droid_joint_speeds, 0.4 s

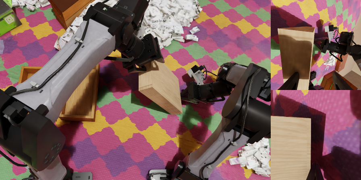R joints -30 115 67 -54 -38 -33, 309 -244 20, 16 63 -76, 3 -77 -63, 0. L joints -31 103 101 -62 30 -45, 324 -93 236, 8 -61 -79, 9 -78 62, 61. Camera 0 8 716, 44 -9 -90, -3 -100 8

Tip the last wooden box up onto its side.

[-0.07, 0.07, 0.08, -0.06, 0.02, -0.09, 1.00, -0.13, 0.09, 0.13, 0.31, 0.10, -0.29, 0.35]
